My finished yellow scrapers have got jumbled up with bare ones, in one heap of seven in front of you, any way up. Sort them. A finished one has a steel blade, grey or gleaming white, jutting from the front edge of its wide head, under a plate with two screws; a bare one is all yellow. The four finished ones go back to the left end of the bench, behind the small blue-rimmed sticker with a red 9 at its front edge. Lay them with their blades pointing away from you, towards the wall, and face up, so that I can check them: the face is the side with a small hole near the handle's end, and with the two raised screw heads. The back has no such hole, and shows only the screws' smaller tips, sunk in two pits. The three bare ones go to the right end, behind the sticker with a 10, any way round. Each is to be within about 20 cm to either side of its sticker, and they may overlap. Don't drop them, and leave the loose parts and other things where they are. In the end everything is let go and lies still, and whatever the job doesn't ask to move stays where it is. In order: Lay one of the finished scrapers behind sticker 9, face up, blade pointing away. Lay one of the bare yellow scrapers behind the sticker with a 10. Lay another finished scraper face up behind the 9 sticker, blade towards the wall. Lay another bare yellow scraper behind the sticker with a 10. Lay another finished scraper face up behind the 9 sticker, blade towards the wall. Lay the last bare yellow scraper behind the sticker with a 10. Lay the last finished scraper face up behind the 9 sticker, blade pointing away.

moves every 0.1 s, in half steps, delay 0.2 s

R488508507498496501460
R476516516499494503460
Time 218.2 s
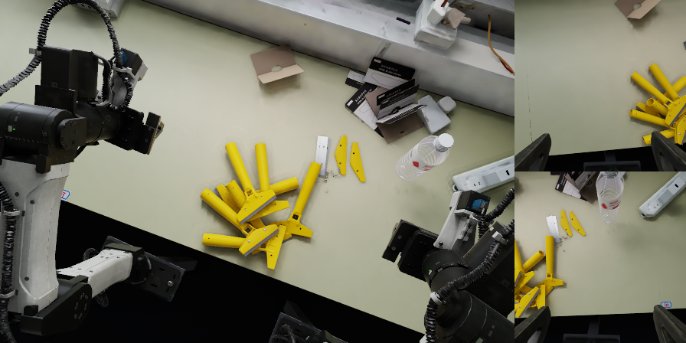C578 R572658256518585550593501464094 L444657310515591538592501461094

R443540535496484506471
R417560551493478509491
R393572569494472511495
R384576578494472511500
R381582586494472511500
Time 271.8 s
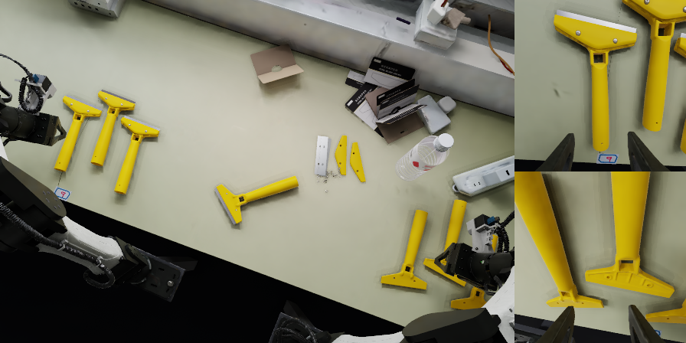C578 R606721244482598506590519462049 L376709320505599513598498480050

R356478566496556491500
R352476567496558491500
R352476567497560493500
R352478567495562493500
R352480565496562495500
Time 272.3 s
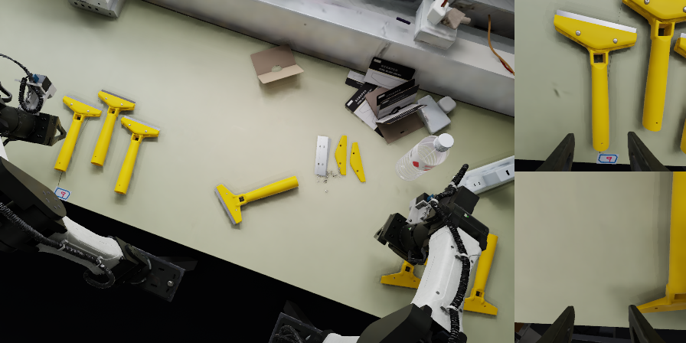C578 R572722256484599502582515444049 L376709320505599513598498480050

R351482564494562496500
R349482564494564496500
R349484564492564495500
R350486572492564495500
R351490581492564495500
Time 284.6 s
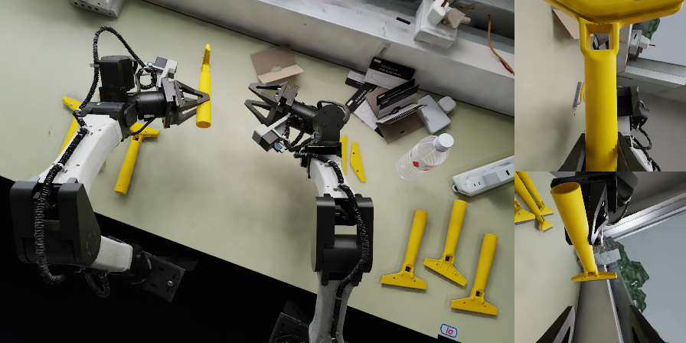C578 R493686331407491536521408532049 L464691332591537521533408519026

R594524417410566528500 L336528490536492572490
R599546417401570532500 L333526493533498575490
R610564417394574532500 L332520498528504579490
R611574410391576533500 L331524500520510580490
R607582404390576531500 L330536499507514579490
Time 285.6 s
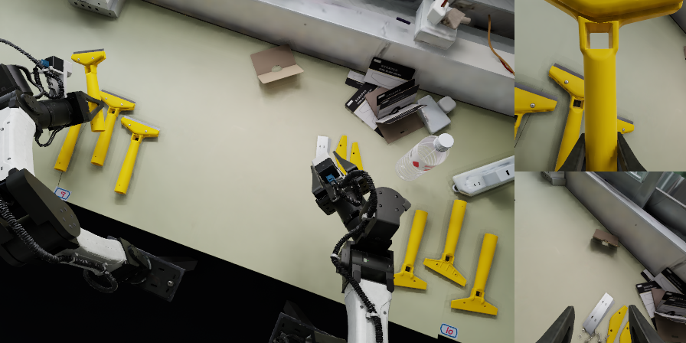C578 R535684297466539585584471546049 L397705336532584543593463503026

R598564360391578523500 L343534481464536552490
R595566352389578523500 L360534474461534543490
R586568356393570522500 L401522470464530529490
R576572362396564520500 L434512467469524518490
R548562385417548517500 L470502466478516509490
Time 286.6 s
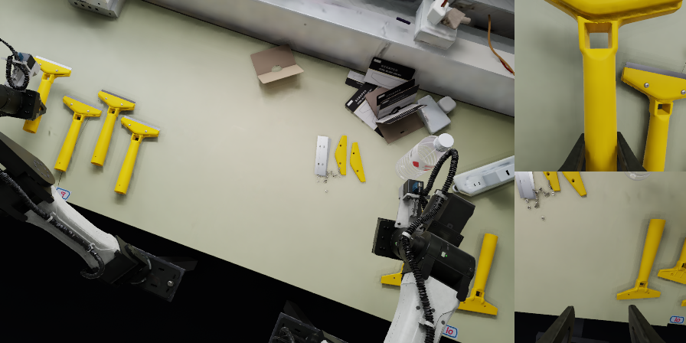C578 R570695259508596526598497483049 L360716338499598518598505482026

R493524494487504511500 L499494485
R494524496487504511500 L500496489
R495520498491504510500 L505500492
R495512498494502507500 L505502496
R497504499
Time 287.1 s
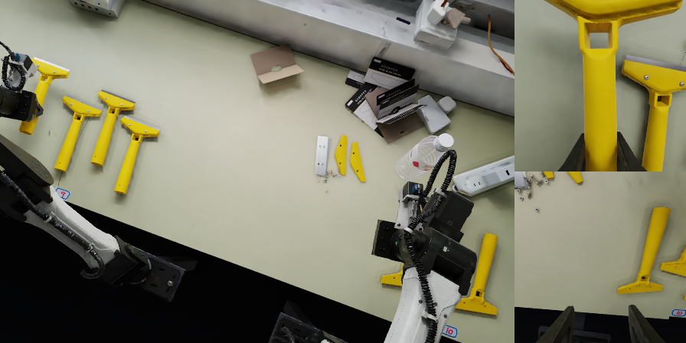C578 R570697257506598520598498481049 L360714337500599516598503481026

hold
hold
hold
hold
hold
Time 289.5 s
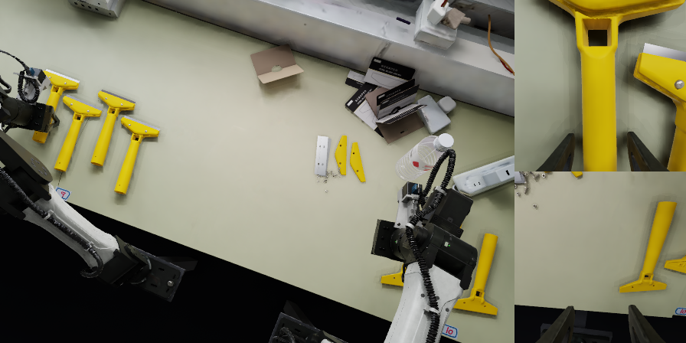C578 R570698257504598518598500480049 L360728335501599515598502481049

L497396493
L499376492
L504384488
L510398486
L513420484
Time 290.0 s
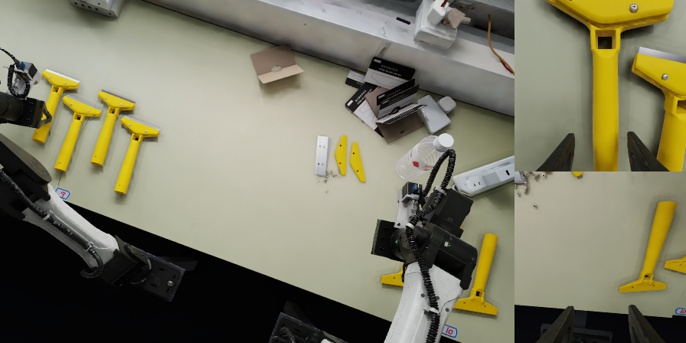C578 R570698257504598518598500480049 L358720336501599515598502481050

L512436487
L509444490
L507444495
L505444496506500504500
L504444499506500504500
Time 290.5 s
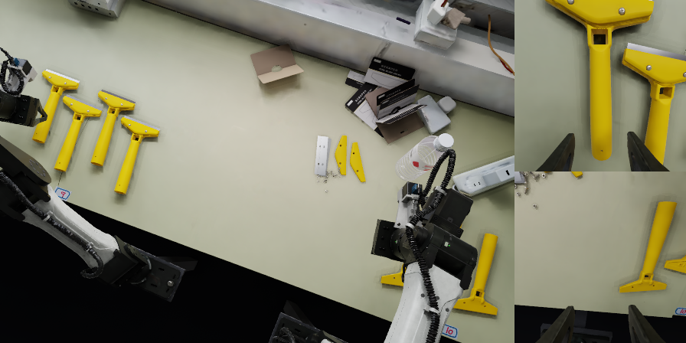C578 R570698257504598518598500480049 L359716334503599513598500481050

L502448499508500503500
L501464502505500502500
L502486499
L502506499
L502512499
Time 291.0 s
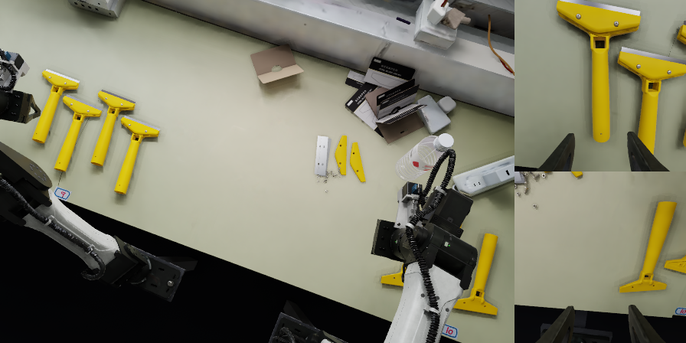C578 R570698257504598518598500480049 L359708334500599517598503481050

L500512500
L500512500
L500510500
L500510500
L500510500
L500510500
L500510500
L500510500
L500510500
L500510500
L500510500
L500510500
L500510500
L500508500
L500508500
L500506500
hold
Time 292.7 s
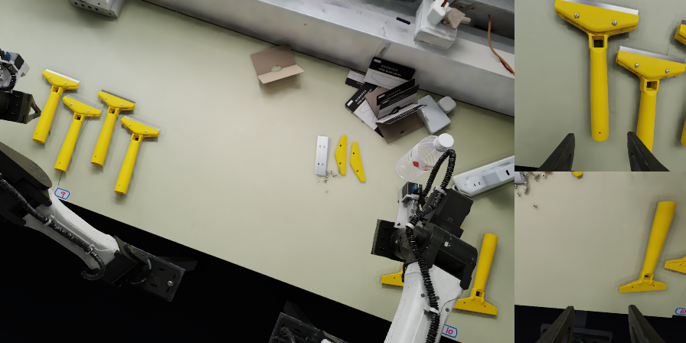C578 R570698257504598518598500480049 L359708334501599516598502481050

hold
hold
hold
hold
hold
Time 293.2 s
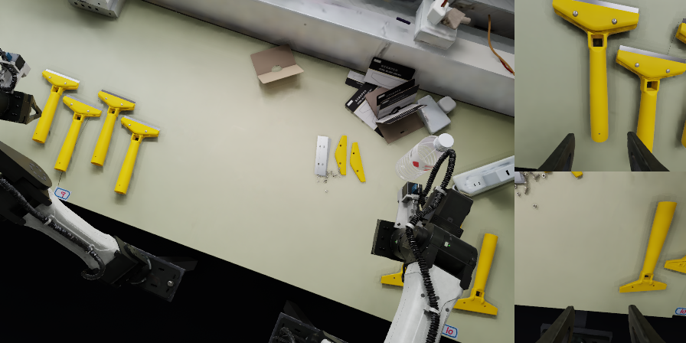C578 R570698257504598518598500480049 L359709334502599515598501481050

done
